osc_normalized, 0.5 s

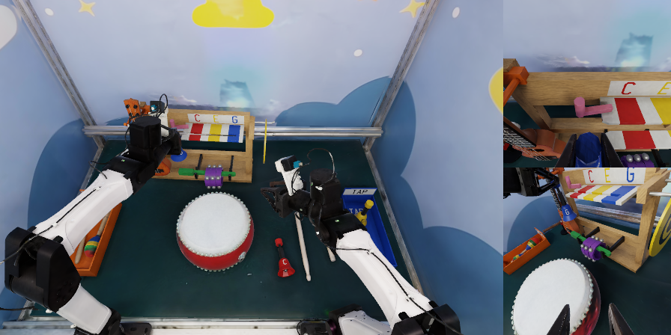R 321 -116 256, 61 71 -35, 68 -70 -24, 36. L 491 174 309, 93 -6 -35, -6 -100 0, 23. Camera -130 -60 893, 64 -1 -77, 0 -100 1

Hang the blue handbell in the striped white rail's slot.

[-0.075, -0.423, 0.015, -0.142, 0.076, -0.324, 0.24, 0.001, 0.002, -0.004, 0.004, 0.004, -0.001, 1.00]
